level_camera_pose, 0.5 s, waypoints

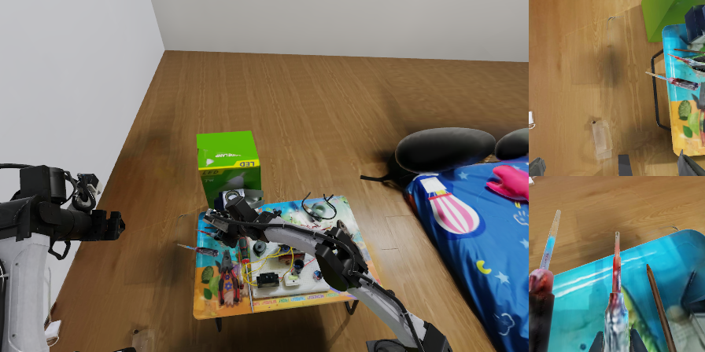R -180 861 504, -73 66 20, 26 0 97, 16. L -405 572 358, -2 88 48, 100 0 3, 92. Camera 887, -1 74 67, 100 2 0
R455715376427566520526500597016 L399643340498588548600500503092

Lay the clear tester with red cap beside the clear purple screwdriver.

R453715373426565517523501597000
